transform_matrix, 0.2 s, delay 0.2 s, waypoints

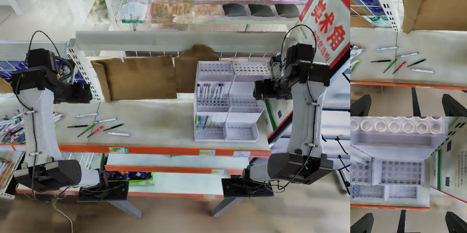R 271 -357 312, 45 -1 -89, -1 -100 0, 92. L 272 355 320, 48 1 -88, 0 -100 -1, 92. Camera -195 -2 888, 54 0 -84, -2 -100 -1
right matrix: 0.892 -0.010 0.453 0.271 -0.007 -1.000 -0.009 -0.357 0.453 0.005 -0.892 0.312; gripper: 0.092
left matrix: 0.876 -0.004 0.482 0.272 -0.008 -1.000 0.006 0.355 0.482 -0.009 -0.876 0.320; gripper: 0.092

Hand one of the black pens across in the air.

left matrix: 0.857 -0.279 0.433 0.281 -0.268 -0.959 -0.089 0.352 0.440 -0.040 -0.897 0.269; gripper: 0.029
